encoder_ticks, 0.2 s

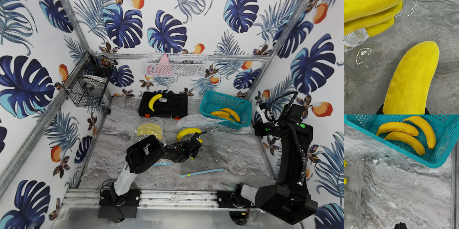R joints -27 69 79 -65 -22 -27, 287 -377 285, 62 9 -78, 14 -99 -1, 0. L joints -60 121 65 11 -19 -18, 306 -100 16, 62 -39 -68, -54 -84 -1, 31. Camera -122 48 878, 63 -1 -78, 1 -100 2
1744,2834,2946,1304,1802,1737,0,1367,3426,2782,2175,1827,1843,31

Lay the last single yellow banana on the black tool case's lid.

1744,2834,2946,1304,1802,1737,0,1376,3392,2776,2162,1865,1879,25
